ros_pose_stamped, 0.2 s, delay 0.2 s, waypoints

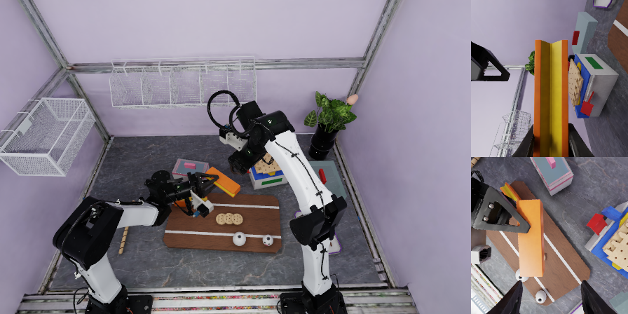R 357 -80 262, 20 34 -92, 75 -66 -8, 59. L 359 3 177, 35 -94 -3, -1 2 -100, 28. Camera -118 -63 881, 64 -1 -77, -2 -100 -1
right_pose: {position: {x: 0.3573, y: -0.0804, z: 0.2620}, orientation: {x: -0.895, y: -0.398, z: -0.163, w: 0.117}}
right_gripper: {position: 0.0587}
left_pose: {position: {x: 0.3587, y: 0.0031, z: 0.1768}, orientation: {x: -0.126, y: 0.705, z: -0.687, w: 0.124}}
left_gripper: {position: 0.0281}

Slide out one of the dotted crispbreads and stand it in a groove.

right_pose: {position: {x: 0.3975, y: -0.1179, z: 0.2270}, orientation: {x: -0.913, y: -0.358, z: -0.165, w: 0.102}}
right_gripper: {position: 0.0509}
left_pose: {position: {x: 0.3477, y: 0.0145, z: 0.1717}, orientation: {x: -0.179, y: 0.727, z: -0.657, w: 0.093}}
left_gripper: {position: 0.0000}
